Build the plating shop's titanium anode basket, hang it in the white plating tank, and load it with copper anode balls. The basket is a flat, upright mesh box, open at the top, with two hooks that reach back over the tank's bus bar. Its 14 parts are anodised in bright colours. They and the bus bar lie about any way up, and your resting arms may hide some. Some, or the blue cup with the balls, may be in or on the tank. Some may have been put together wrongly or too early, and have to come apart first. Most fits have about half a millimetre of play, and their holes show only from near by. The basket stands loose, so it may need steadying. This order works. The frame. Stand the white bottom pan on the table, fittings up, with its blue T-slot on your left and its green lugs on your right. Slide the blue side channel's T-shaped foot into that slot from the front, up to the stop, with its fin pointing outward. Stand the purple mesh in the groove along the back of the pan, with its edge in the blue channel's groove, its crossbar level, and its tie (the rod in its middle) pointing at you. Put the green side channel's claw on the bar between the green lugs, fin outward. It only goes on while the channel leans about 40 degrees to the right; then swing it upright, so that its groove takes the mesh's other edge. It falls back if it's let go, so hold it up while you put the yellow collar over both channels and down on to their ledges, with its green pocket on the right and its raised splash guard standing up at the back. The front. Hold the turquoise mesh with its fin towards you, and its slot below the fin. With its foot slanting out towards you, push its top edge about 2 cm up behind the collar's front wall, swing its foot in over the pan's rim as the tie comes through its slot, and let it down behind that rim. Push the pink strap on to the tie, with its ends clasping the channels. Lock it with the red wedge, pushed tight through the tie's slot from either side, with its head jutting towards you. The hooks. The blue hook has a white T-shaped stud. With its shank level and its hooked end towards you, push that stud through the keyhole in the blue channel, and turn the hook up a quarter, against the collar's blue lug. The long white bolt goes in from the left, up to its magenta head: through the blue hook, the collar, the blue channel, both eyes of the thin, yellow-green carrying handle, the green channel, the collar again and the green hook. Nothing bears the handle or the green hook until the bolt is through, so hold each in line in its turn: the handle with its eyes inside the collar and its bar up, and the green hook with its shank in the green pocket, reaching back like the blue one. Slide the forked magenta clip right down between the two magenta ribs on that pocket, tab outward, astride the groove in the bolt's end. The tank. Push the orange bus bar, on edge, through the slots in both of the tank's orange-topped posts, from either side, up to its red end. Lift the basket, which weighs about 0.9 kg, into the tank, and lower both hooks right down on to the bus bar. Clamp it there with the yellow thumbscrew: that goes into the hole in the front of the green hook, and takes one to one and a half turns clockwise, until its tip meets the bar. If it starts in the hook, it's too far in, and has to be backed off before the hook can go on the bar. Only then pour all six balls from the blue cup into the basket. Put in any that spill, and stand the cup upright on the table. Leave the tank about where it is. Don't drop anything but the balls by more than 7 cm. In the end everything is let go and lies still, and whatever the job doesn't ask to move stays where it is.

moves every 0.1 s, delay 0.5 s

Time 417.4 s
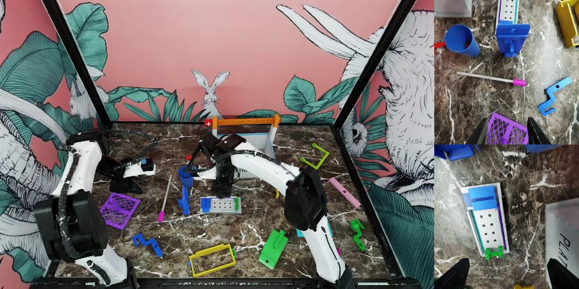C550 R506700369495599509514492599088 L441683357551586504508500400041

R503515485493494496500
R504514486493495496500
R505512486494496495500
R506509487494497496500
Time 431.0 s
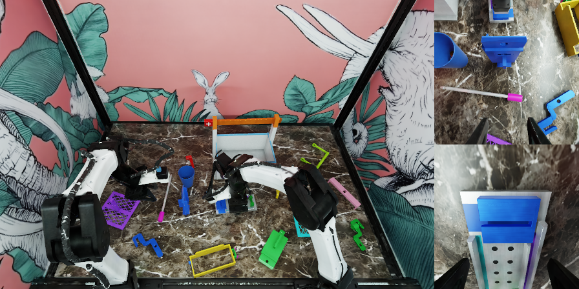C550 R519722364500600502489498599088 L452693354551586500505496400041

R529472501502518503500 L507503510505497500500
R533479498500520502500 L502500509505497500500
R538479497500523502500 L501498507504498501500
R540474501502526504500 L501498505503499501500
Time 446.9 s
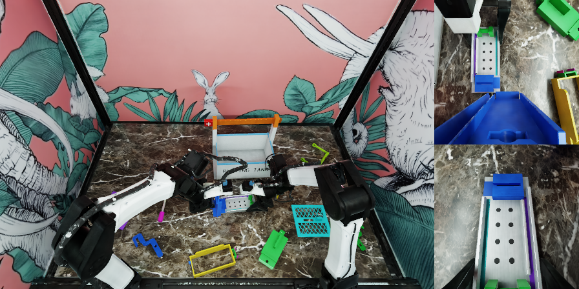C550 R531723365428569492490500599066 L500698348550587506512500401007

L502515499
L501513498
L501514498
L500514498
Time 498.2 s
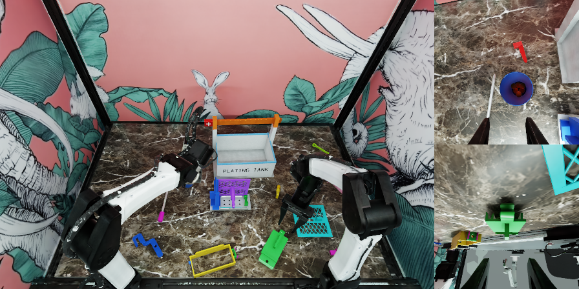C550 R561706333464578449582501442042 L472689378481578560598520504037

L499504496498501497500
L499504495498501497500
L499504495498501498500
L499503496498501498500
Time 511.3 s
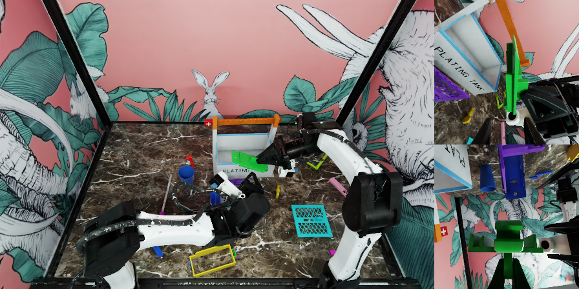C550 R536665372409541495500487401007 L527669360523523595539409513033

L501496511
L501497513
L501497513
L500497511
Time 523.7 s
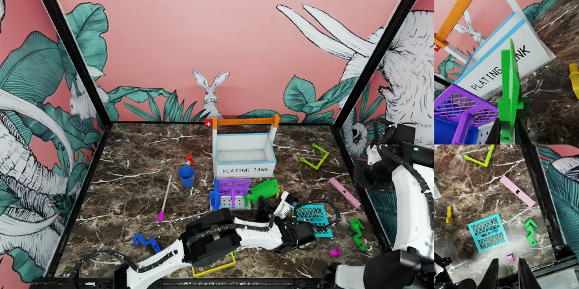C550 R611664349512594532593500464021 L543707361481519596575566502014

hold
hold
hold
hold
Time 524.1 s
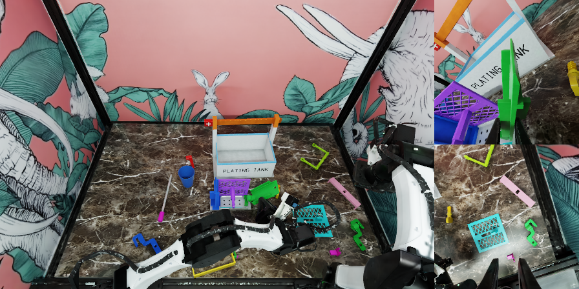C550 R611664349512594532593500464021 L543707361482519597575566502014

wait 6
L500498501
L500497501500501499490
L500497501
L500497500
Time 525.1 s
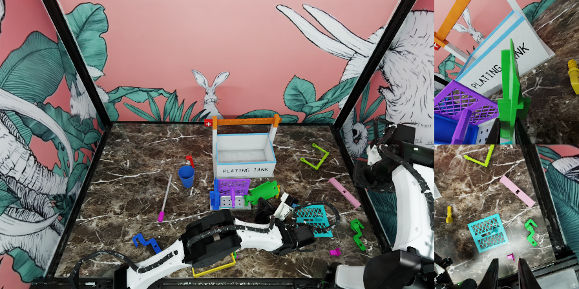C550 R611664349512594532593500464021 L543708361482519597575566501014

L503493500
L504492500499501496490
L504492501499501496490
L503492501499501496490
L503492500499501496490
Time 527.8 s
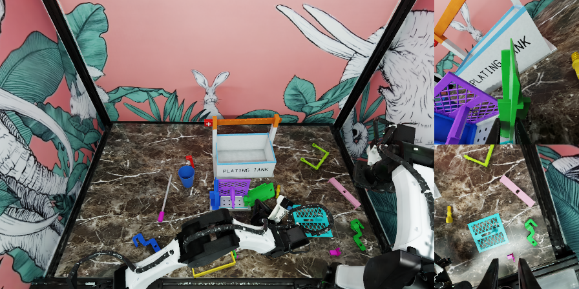C550 R611664349512594532593500464021 L540710360483518597576565501014

L498502501
L499502501
L499502501
L499502501
L499502501
L499502501
L499502501
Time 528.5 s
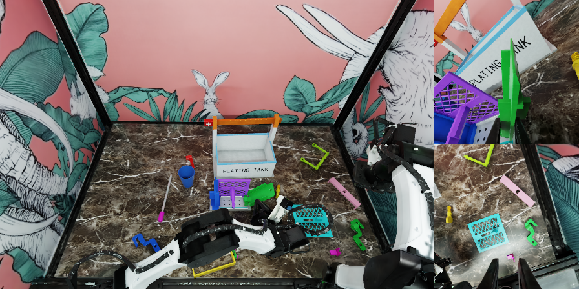C550 R611664349512594532593500464021 L540710360484518597576565501014

L499502501
L499502501
L499502500
L499502500
L499502500
L499502500
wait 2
L498500501499499495490
L496498500499500490490
L494496500499500486490
L493496500499500483490
L496496500500501481490
L498495499500501480490
L499495499500501480490
L500495499500501480490
L499496498500501480490
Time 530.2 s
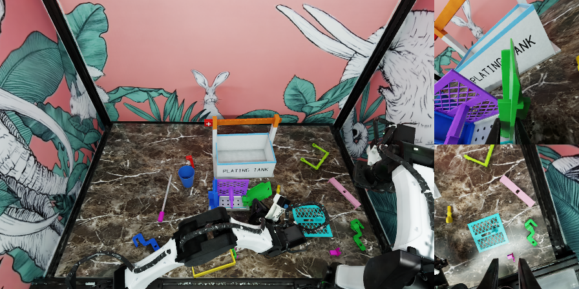C550 R611664349512594532593500464021 L538709361484520597581559501014

L499496498501502480490
L499496498501502480490
L499496498501502480490
L499497499500502480490
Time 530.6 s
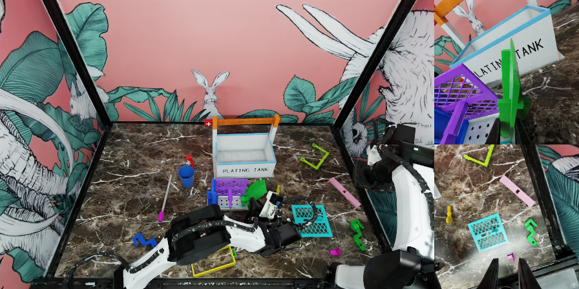C550 R611664349512594532593500464021 L535708361487523596589545502014

L498497499500502480490
L498497499500502480490
L498497498501501480490
L501498498501501485490
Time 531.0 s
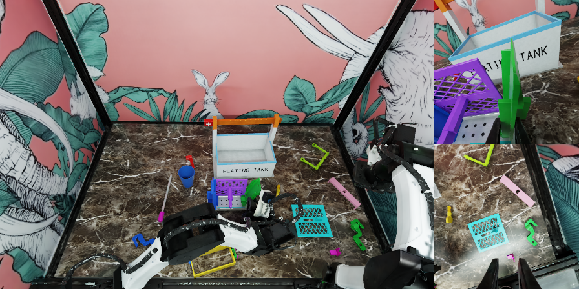C550 R611664349512594532593500464021 L533707361491524597596528502013

L503498498501501490490
L505499498501502494490
L505499498500502495490
L505499498500502496490
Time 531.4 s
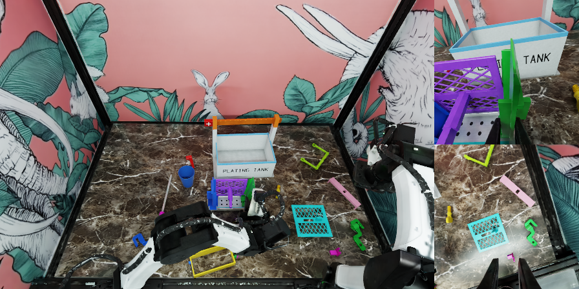C550 R611664349512594532593500464021 L531706361496526597599510502013

L505499498500502496490
L505499498500502497490
L505499498500502497490
L506499499
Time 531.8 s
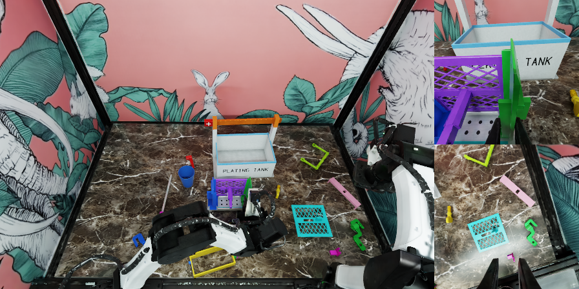C550 R611664349512594532593500464021 L530706361497525597600503502013

L506499499
L506499499
L505499498
L504499499
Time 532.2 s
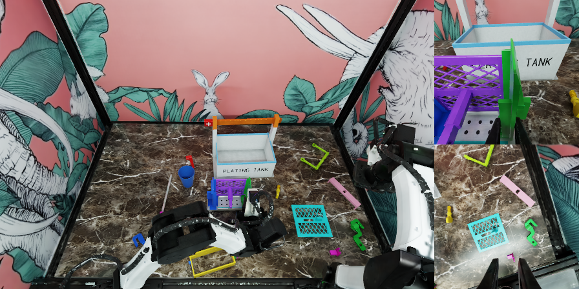C550 R611664349512594532593500464021 L529706361497525597600502502014

L503499499
L503499499
L502499499
L502499499
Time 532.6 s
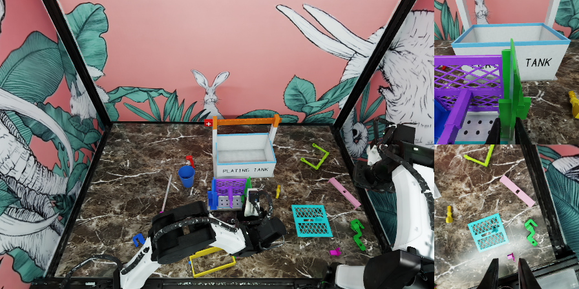C550 R611664349512594532593500464021 L530706361498525597600501502014

L502499499
L502499499
L502499499
L502499499
L502499499
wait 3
R491500511498496499500
R481500522497492498500
R478499526497491497500
R476494528499489498500
R476489527502487499500
R478488523503488500500
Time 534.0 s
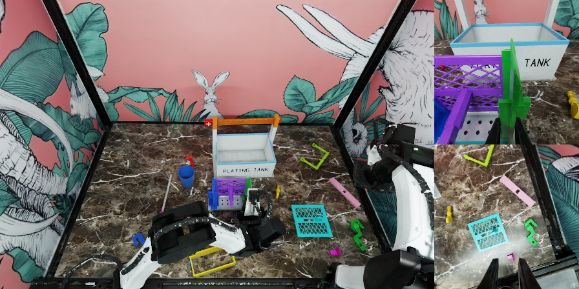C550 R611664349512594532594500465021 L530706361498525597600500502014

R473489523502485500500
R468490523502482501500
R470491522502483502500
R467492520502482502500
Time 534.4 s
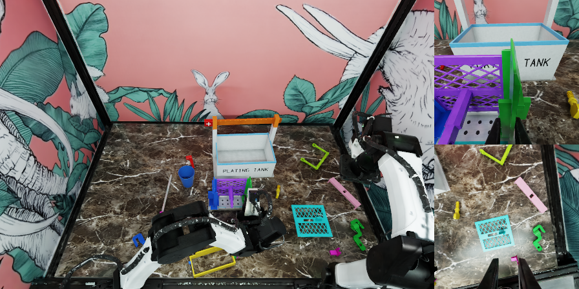C550 R603665357509595529597498477021 L530706361499525597600500501014

R464492520502482502500
R465492518502482502500
R462493517502482503500
R461494516501481503500
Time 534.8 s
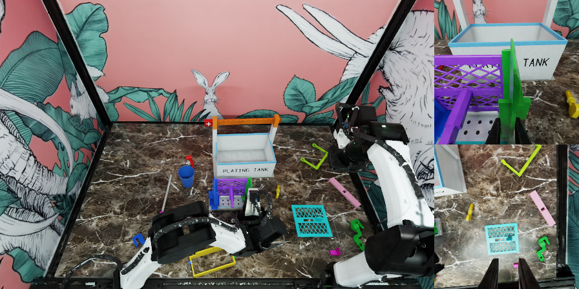C550 R595663365504595531600498492021 L530706361499526597600500501014

R463493514501482503500
R459494513502482503500
R458495511501481503500
R459495509502482503500
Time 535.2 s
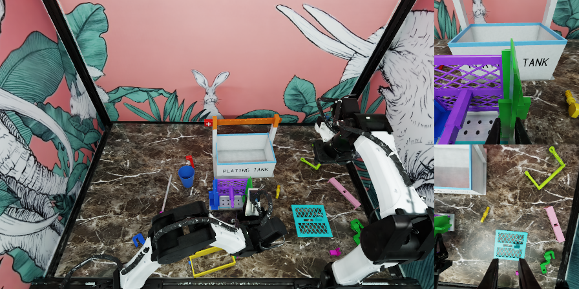C550 R584662371497595532599500510021 L531706361499526597600500501014

R457495509502482503505
R456496507502481503505
R457495507502482503500
R455496505501481504500
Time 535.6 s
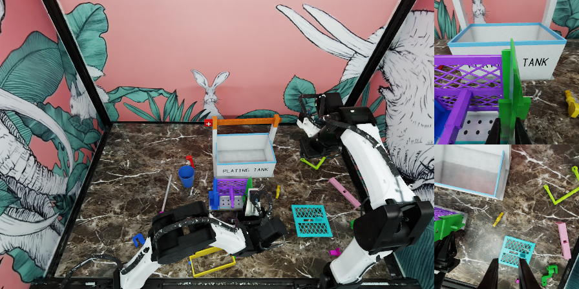C550 R573662376489594531596502528021 L531706361499526597600500501014

R455498502501481504500
R456498501501482504500
R454498498501482503505
R452498497501481504505
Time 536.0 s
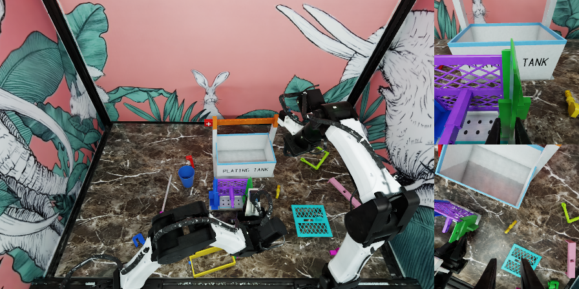C550 R560662379482594529589504545025 L531706361499526597600500501014

R454498495501482504500
R454499492501481504500
R454500491501481504500
R453499490501481504500
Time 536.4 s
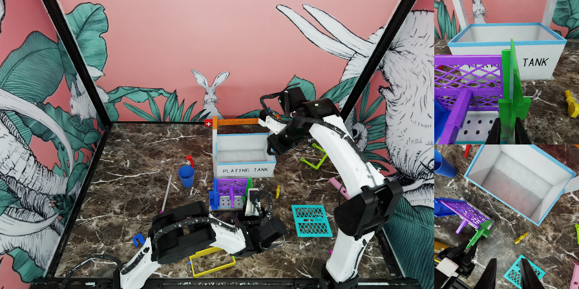C550 R546662381474593525580506560027 L531706361499526597600500501014

R453500488501481504505
R453501486501481504505
R454502484500482504500
R454501482500482505500
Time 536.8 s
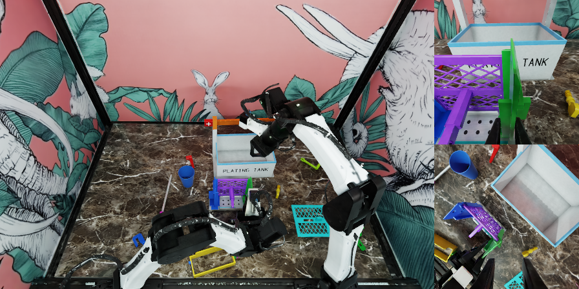C550 R532663380468592521567507574030 L531706361499526597600500501014

R454502480500482505500
R455502479500481505500
R468500485500486504500
R469503483500486504500
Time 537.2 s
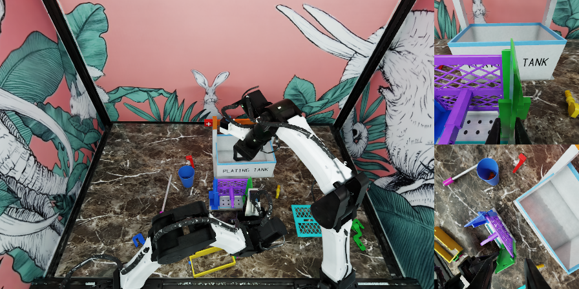C550 R518664377462591515552507585034 L531706361499526597600500501014

R469507479500485503500
R464508476500483503500
R464519473500481503500
R470527474500480502500
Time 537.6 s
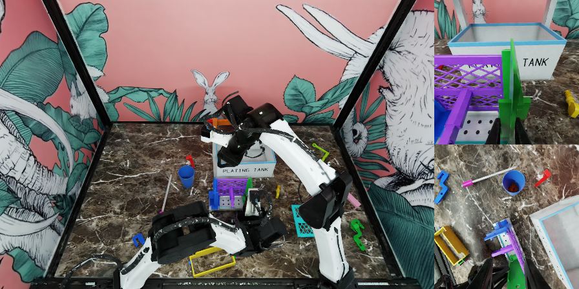C550 R504666371457590509537508593034 L531706361499526597600500501014

R477531476500481502500
R482527476502481503500
R483523475503481505500
R485517475504482506500
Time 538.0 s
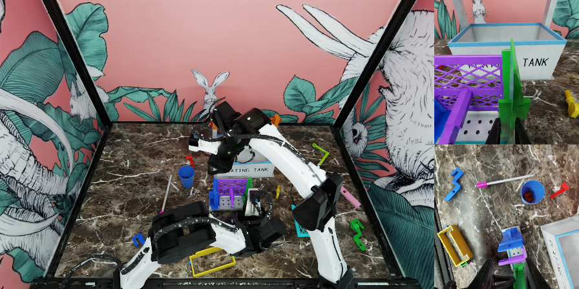C550 R496668365456590502523509597034 L531706361499526597600500501014

R487510474504483508500
R489508473505483509500
R491499480504487509500
R491500481504488508500
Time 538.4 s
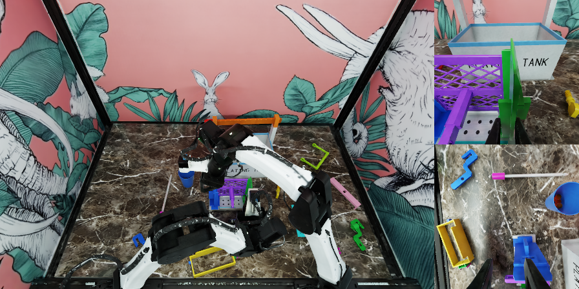C550 R491683357461592491506513599034 L531706361499526597600500501014

R492501482503488508500
R496505478502488506500
R496504477502488506500
R496502480502489507500
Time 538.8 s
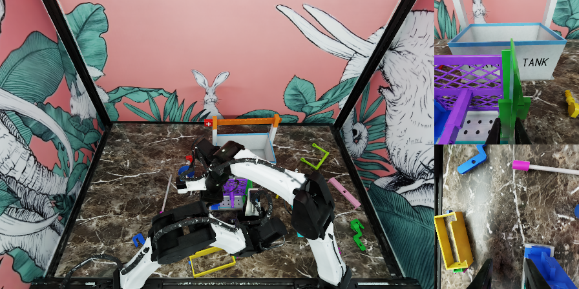C550 R490694348464592484491514599034 L531706361499526597600500501014

R497500481502490507500
R497498483502491507500
R497497484501491506500
R497497484501492506500
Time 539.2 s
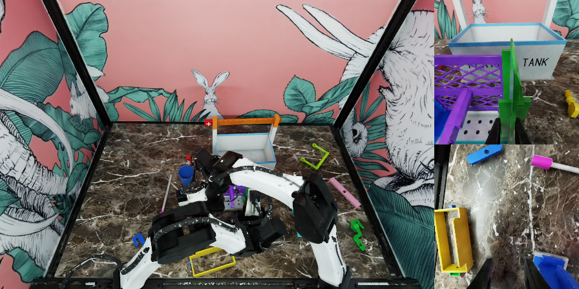C550 R490700343465592481481513597034 L531706361499526597600500501014

R498497484501492506500
R499498483500492505500
R499497483500492505500
R499497483500492506500
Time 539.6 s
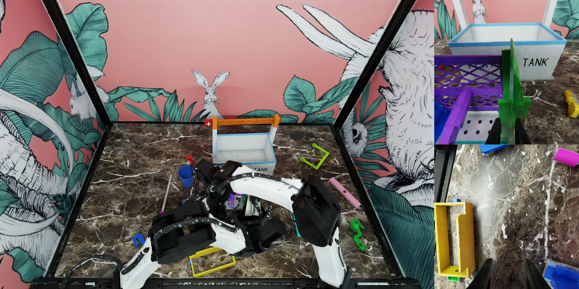C550 R491705338466592479473512596034 L531706361499526597600500501014

R501498482500493505500
R501498482500493505500
R500498483500493505500
R500498484500493506500
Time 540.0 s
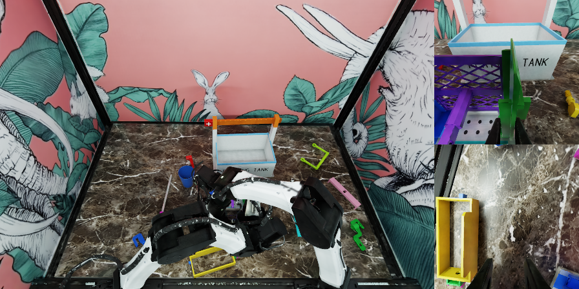C550 R492708334467592477467512594034 L531706361499526597600500501014

R501499484500493505500
R502498485500493505500
R499494488500495505500
R497491492500496505500
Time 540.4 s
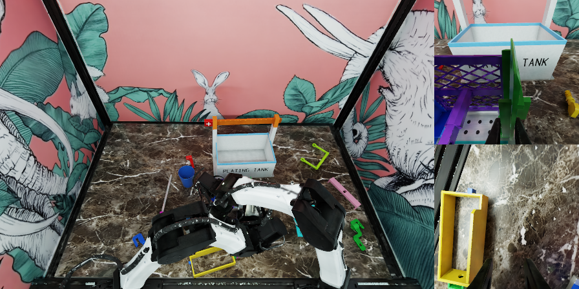C550 R494712330468592475462512592034 L531706361499526597600500501014

R495489494500497505500
R496489495500498505500
R496489494500498504500
R497489494499498504500
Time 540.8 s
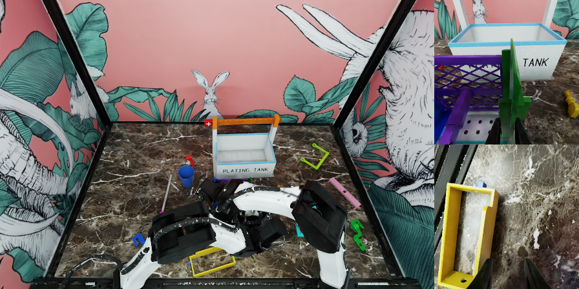C550 R496715326469591473458512590034 L531706361499526597600500501014

R497490495499498503500
R498495496
R500498497
hold
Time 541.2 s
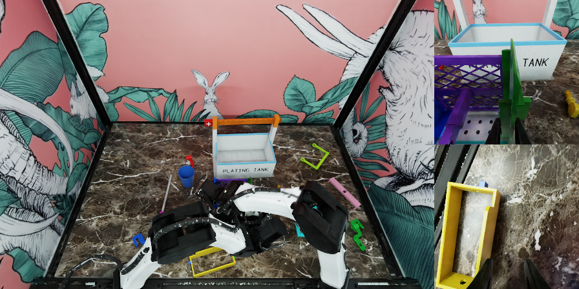C550 R496715326468591474457511590034 L531706361499526597600500501014

hold
hold
hold
hold
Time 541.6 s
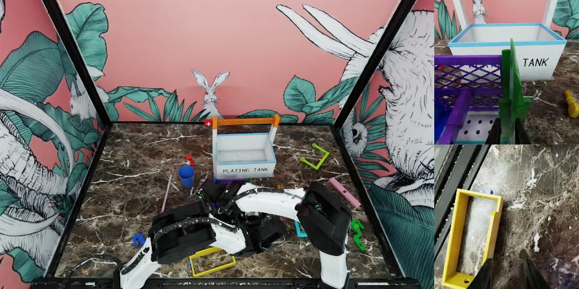C550 R495713325466590473455509589034 L531706361499526597600500501014

hold
hold
hold
R498501504501501499500
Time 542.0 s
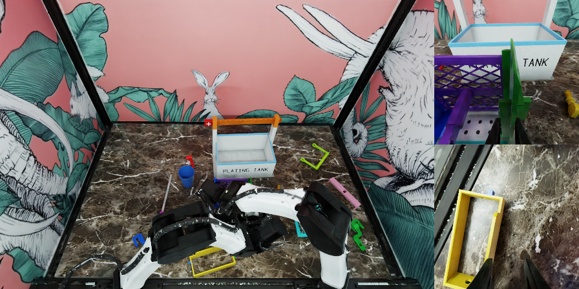C550 R495713325466590473455510589034 L531706361499526597600500501014

R496502507501502498500
R495503509502502497500
R493504511502503496500
R495509511502503494500
R497514511501503492500
R498516510501503491500
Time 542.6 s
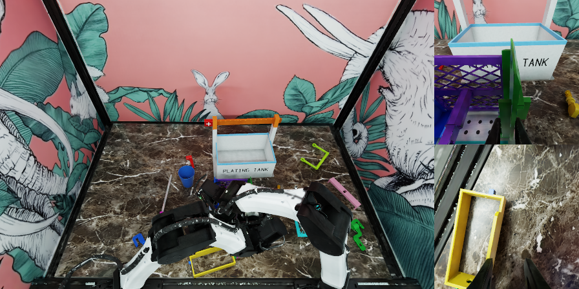C550 R496712324467590472455510589034 L531706361499526597600500501014

R498515509502502491500
R498513509502502492500
R499513508502502492500
R499513509502502492500
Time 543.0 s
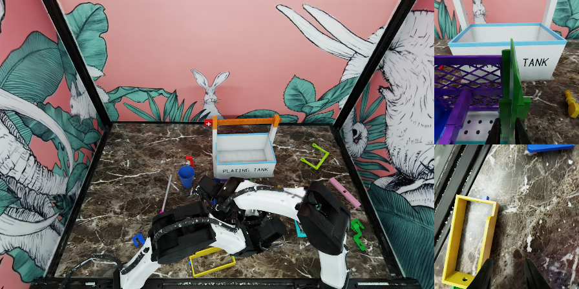C550 R493710327466590474455508589034 L531706361499526597600500501014

R499514509502501491500
R497513510503501491500
R497513511503500490500
R498512512503500490500
